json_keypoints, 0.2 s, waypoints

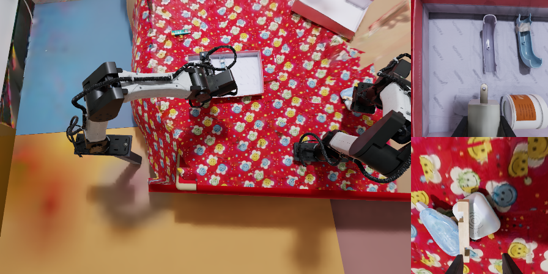R 188 -528 56, 20 -12 -97, -97 14 -21, 37. L 230 22 86, 56 -4 -83, 6 -99 9, 25. Camera -161 10 917, 22 1 -98, 4 -100 -1
{"right": {"points": [163.7, -513.6, 173.0, 215.1, -532.0, 62.4, 159.9, -524.2, 50.2]}, "left": {"points": [162.9, 27.6, 185.7, 231.0, -0.1, 88.2, 228.2, 44.7, 83.9]}}

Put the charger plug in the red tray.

{"right": {"points": [170.8, -519.5, 185.3, 230.1, -541.1, 79.3, 175.9, -533.1, 62.8]}, "left": {"points": [162.6, 28.6, 189.6, 230.2, 12.3, 91.3, 228.9, 32.1, 89.2]}}
